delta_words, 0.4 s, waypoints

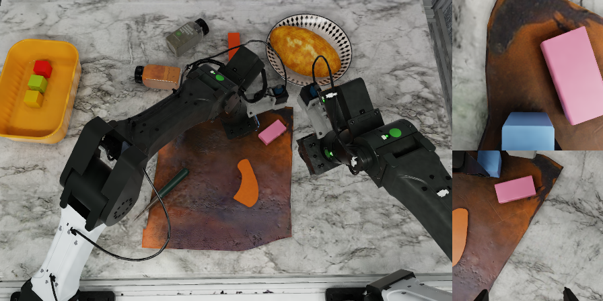R 180 721 284, -17 92 36, 90 0 43, 53. L 58 839 383, 34 93 11, 33 0 -95, 29. Camera 863, 1 93 36, 100 -2 0

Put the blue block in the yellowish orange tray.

R left 8 down 4 near 4 tipnear 4 cw 5 open 1 L left 40 up 68 away 2 tipaway 1 ccw 7 close 29
